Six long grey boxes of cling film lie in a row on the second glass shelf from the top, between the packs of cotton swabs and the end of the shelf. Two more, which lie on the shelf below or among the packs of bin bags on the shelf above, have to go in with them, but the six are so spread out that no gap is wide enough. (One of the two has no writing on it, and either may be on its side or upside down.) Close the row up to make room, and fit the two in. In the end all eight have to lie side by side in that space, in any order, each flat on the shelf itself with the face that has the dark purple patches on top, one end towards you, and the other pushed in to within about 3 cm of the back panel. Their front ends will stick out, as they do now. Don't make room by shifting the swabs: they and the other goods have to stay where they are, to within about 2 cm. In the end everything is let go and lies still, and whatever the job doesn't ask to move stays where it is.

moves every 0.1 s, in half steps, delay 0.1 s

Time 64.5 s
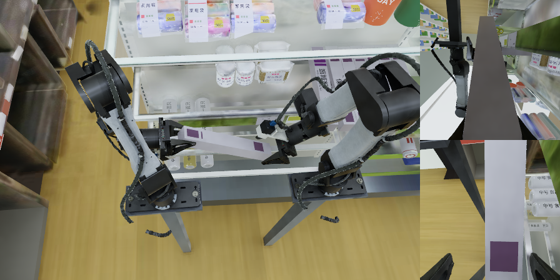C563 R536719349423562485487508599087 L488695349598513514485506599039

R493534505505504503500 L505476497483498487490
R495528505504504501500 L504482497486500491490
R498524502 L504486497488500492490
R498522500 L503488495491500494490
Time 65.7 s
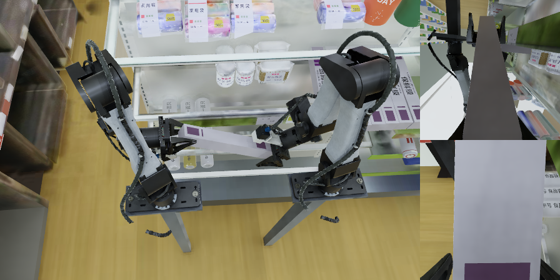C563 R534727351422562489488503599087 L489693349598511515484510598039

R506508487495504497500 L501490496491502494490
R507508486493504497500 L501490496491502494490
R507508486493504497500 L501490496491502494490
R507508486493504497500 L503490493491502494490
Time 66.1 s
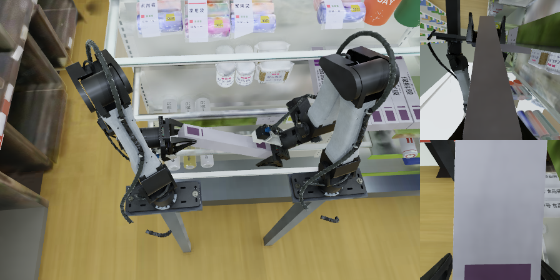C563 R534727351422562489488503599087 L489693349598511515484510598039

R507508486493504497500 L501490494491502494490
R507508486493504497500 L501492496493502495490
R507508486493504497500 L501494496495502497490
R507508486493504495500 L501494496
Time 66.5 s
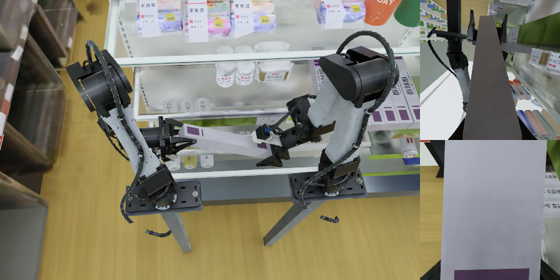C563 R534727351422562489488502599087 L489692349598510514484512598039

R507508484493504495500 L501494496
R507506484493502495500 L501494496
R507506484493502497500 L501494496
R507506486493502497500 L501494496
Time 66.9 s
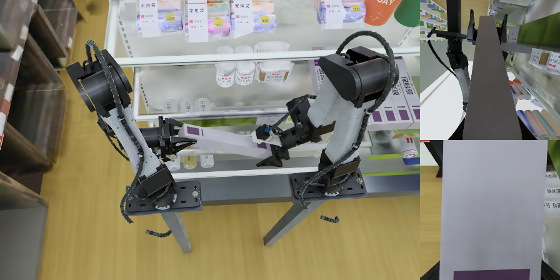C563 R534727351422562489489502599087 L489692349598510514484512598039

R506506489495502497500 L501494496
R506506489493502497500 L501496496
R506506489493502497500
R506506489493502497500
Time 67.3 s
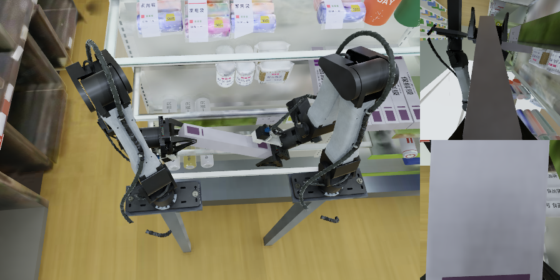C563 R534727351422562489489502599087 L489692349599509514485513598039

R506506489495504497500
R506504489495502497500
R506506489
R506504489
R504504491
R504504491
R506504491
R506504491
R504504491
R504504491
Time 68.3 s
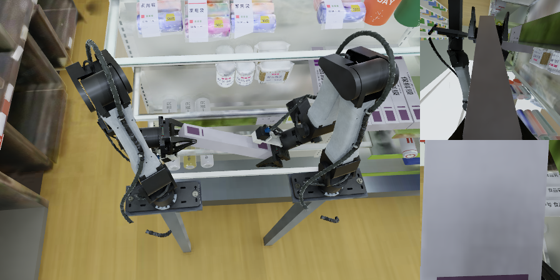C563 R534727351422562489489503599087 L489692348599509514485514598039

R505504493
R505504493
R505504493
R504504491
R510500488491504496500
R517494484487504494500
R520482486484502493500
R520472490486500491500
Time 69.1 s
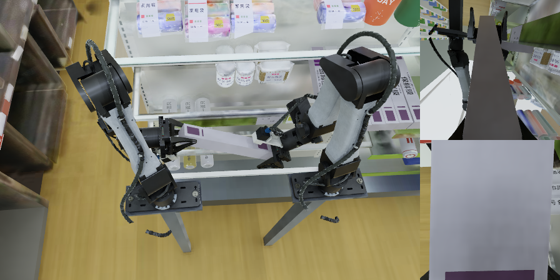C563 R535727350423563487489507599087 L489692348599509514485514598039

R516462491486496491500
R515460483482494489500
R514474477482496491500
R513490475484498493500
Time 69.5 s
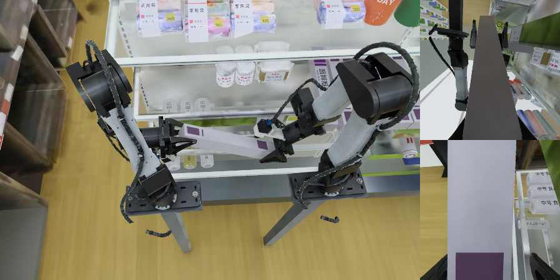C563 R536721352425564485488510599087 L489692348599509514485514598039

R513500475487500494500
R509502484493500495500
R506500491
R505500495
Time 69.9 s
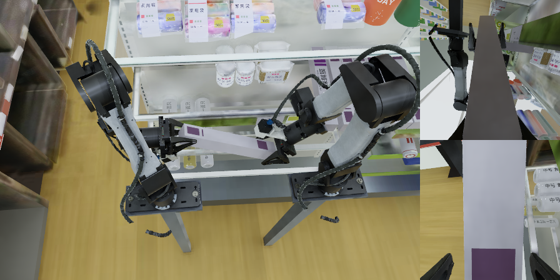C563 R537720349427565480488516598087 L489692348599509513485514598039

R504500497
R504500497
R504500497
R504500499
R504500497
R504500497
R504500497
R504500497
R504500497
R504500497
R504500497500500500460
